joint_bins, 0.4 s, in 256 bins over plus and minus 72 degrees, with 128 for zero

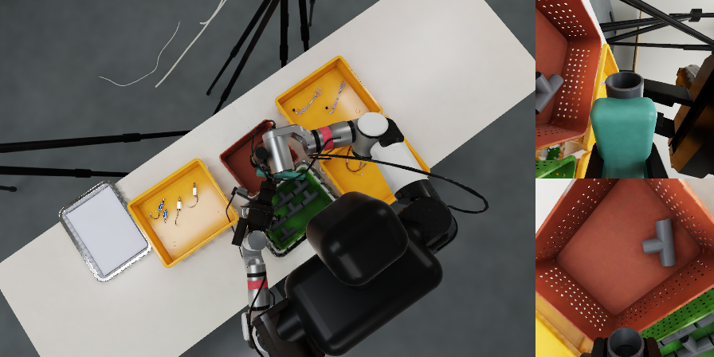R joints -84 -35 58 -89 -63 84 20, 394 -21 178, 10 8 -99, -64 -76 -13, 22. L joints -10 21 -21 -105 85 23 76, 344 -1 175, 75 -64 -17, 13 -11 98, 28. Camera 244 81 1271, 9 -6 -99, -58 -81 0

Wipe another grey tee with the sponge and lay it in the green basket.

128 128 128 128 128 128 128 0 124 132 135 133 140 133 134 0
